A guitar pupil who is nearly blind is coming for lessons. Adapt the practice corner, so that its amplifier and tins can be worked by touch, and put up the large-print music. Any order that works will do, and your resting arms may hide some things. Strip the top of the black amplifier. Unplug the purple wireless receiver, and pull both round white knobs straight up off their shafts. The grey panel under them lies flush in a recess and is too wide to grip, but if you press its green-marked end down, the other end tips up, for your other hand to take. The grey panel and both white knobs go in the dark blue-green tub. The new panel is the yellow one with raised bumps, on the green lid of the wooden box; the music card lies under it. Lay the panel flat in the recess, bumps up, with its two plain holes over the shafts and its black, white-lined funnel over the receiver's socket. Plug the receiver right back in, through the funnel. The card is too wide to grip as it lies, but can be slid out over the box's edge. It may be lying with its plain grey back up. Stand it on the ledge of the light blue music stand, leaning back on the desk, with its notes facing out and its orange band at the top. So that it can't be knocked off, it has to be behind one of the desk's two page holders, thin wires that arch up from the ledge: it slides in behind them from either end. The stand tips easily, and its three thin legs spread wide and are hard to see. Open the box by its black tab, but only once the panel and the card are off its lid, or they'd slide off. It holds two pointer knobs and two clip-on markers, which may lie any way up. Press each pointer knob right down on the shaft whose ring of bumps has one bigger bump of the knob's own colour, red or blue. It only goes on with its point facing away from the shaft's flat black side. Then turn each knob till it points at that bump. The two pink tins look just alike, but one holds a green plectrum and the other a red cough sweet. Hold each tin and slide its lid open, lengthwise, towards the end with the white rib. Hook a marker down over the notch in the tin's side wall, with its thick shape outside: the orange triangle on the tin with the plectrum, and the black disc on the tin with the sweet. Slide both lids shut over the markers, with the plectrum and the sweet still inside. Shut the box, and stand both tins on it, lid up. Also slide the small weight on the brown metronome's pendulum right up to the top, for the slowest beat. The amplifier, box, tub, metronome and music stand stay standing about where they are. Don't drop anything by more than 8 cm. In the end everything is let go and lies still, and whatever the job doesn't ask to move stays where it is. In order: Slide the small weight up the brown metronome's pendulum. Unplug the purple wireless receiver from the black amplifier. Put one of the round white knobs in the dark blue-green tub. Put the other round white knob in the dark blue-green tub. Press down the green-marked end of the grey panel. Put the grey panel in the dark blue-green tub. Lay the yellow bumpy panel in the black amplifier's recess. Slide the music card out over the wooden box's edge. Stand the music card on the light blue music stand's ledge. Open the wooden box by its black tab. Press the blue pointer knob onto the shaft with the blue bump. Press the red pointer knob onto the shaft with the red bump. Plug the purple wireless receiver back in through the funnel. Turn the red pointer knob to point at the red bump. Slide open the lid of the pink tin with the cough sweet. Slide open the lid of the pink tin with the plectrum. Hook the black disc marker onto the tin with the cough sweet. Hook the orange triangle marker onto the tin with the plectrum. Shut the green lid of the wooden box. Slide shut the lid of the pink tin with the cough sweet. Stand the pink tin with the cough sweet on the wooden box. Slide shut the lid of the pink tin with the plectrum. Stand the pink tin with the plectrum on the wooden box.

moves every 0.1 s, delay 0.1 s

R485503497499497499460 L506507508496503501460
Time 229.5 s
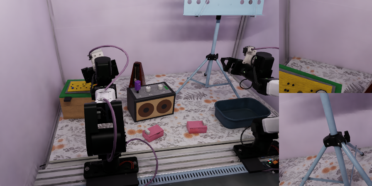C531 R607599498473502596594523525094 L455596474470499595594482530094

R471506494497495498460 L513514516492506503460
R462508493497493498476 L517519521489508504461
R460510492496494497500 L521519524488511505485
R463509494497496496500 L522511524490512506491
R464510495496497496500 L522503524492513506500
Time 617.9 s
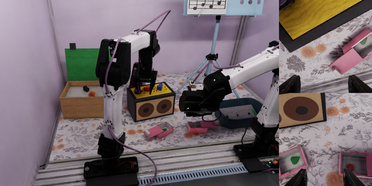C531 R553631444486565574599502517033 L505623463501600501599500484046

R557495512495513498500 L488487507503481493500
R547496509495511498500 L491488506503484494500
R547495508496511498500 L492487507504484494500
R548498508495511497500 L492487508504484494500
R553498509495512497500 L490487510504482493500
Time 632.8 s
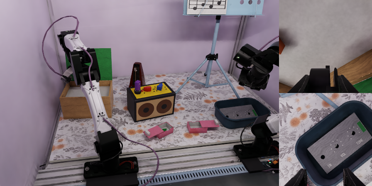C531 R615613460517576563591513460033 L429631502517597517427501568024

L500498500
L501498500501500500490
L500498500
L500498500501500500504
L500498499
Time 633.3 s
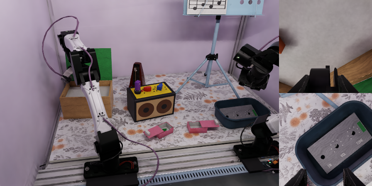C531 R615613460517576563591513460033 L430631503518597517427501568024

L501498499
L500497500
L499496502
L499497502
L499497502
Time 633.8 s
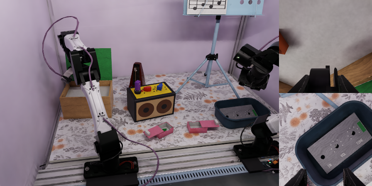C531 R615613460517576563591513460033 L430632502518597516427502568024

L499498502
hold
hold
hold
L508497492500508502500
L517494483501516503500
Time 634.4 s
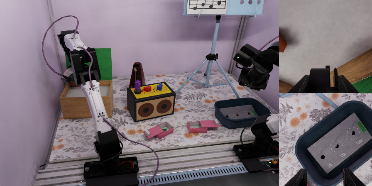C531 R615613460517576563591513460033 L430631502518597518427501568024

L525491474501523504500
L528487473503528506500
L528488477504531507500
L526494477503532507500
L525499477502532507500
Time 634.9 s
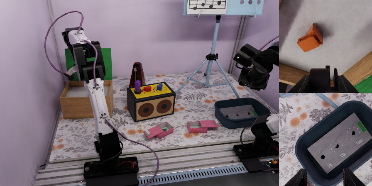C531 R615613460517576563591513460033 L440625492519597516445497584024

L524502476501531507500
L525501477502531507500
L525500478502532507500
L525501479502532507490
L525502480501532507490
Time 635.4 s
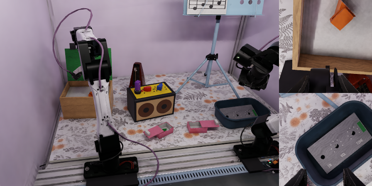C531 R615613460517576563591513460033 L451623483519597514478491597025

L525504480501531507504
L525504481501531507500
L525505481501531507500
L525504482501531507500
L525505483501531507500
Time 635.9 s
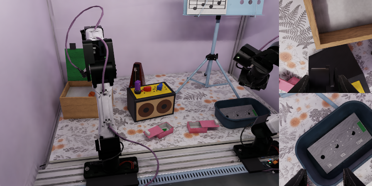C531 R615613460517576563591513460033 L463621476519598511514486598024

L526506483501531507500
L526507484501530507500
L526507485501530507500
L525508486501530507500
L525509487501530507500
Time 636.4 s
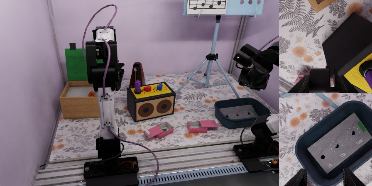C531 R615613460517576563591513460033 L476620469517598509548484586024

L525510488500530507500
L526509489501530507500
L524509491501528506500
L520510492501525506490
L515509494500521506504
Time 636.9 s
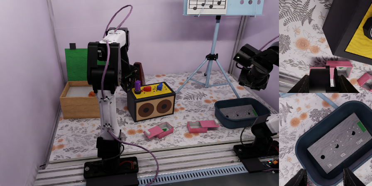C531 R615613460517576563591513460033 L488620464516598506575484564024

L508509497500515505500
L506509498500513505500
L505510499500511505500
L506509499500511504500
L506509499499511504500
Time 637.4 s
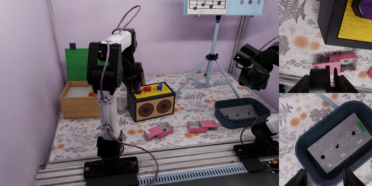C531 R615613460517576563591513460033 L493621463515599505585484550024

L505509499499510504500
L506509499499510504500
L505509499499510504500
L502509500499507504490
L499509501499505504490
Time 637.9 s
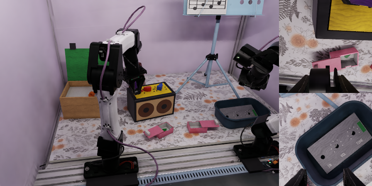C531 R615613460517576563591513460033 L497621462515599505590484542024

L497509501499504504504
L497509501499503504500
L497509501499503504500
L498509501499503504500
L498508501499502503500
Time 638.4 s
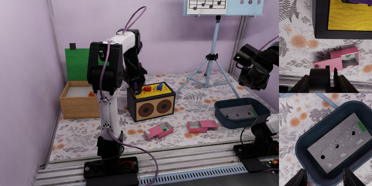C531 R615613460517576563591513460033 L497621462514599505591485540024

L499506502499502502500
L499505502
L499504501498500501490
L500503501
L500501500499500500504
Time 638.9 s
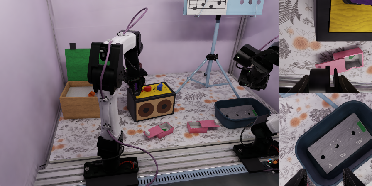C531 R615613460517576563591513460033 L497623462512599504592487538025

hold
L500498500
L500498500500499500490
hold
L500498500500499500504
